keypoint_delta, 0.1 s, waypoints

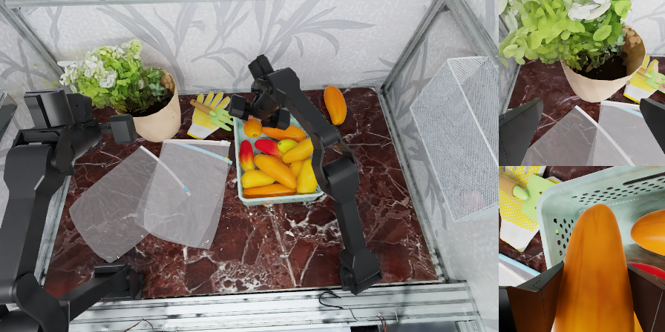R 6 731 506, -33 93 15, 94 35 -7, 46. L -349 549 379, -5 65 76, 100 -1 7, 86. Camera 834, 0 90 43, 100 0 0

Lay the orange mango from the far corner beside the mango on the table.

R516442489492486523479491529 L500500500
